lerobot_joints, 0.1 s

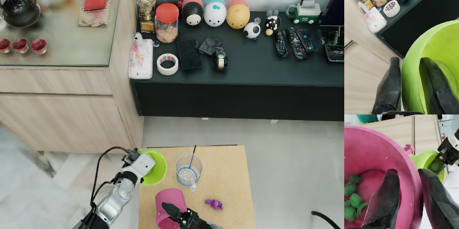R joints -33 -39 58 -19 -46 8 3, 241 59 321, 52 83 -18, 24 6 97, 19. L joints -60 63 -47 -6 -54 32 13, 410 135 367, 85 -25 -47, -50 -70 -52, 18. Camera 59 32 1295, 46 -1 -89, -5 -100 -2
{"right_j1.pos": -33.4, "right_j2.pos": -38.6, "right_j3.pos": 58.1, "right_j4.pos": -19.2, "right_j5.pos": -45.7, "right_j6.pos": 8.1, "right_j7.pos": 3.1, "right_grip.pos": 27, "left_j1.pos": -60.0, "left_j2.pos": 62.8, "left_j3.pos": -47.0, "left_j4.pos": -5.7, "left_j5.pos": -53.9, "left_j6.pos": 31.9, "left_j7.pos": 12.9, "left_grip.pos": 25}

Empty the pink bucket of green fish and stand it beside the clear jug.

{"right_j1.pos": -35.4, "right_j2.pos": -35.1, "right_j3.pos": 59.9, "right_j4.pos": -13.4, "right_j5.pos": -49.1, "right_j6.pos": 6.7, "right_j7.pos": -0.9, "right_grip.pos": 0, "left_j1.pos": -62.0, "left_j2.pos": 61.8, "left_j3.pos": -44.9, "left_j4.pos": -1.7, "left_j5.pos": -57.1, "left_j6.pos": 33.4, "left_j7.pos": 12.5, "left_grip.pos": 0}
